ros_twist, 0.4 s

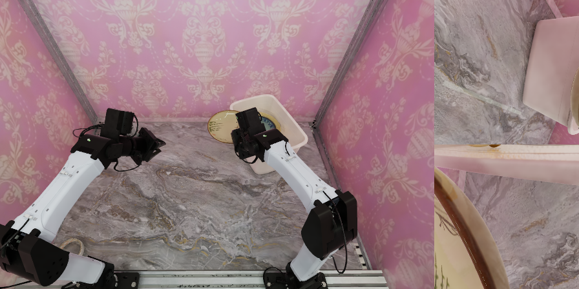R 423 -125 229, 62 20 -76, -70 -28 -65, 7. L 368 143 272, 54 -47 -70, 42 -57 71, 29. Camera -109 -46 883, 62 0 -78, 0 -100 0

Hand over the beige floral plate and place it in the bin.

right_twist: {linear: {x: 0.083, y: -0.076, z: 0.010}, angular: {x: -0.01, y: 0.10, z: -0.41}}
right_gripper: {position: 0.000}
left_twist: {linear: {x: -0.052, y: 0.133, z: -0.006}, angular: {x: 0.12, y: -0.09, z: 0.39}}
left_gripper: {position: 0.029}
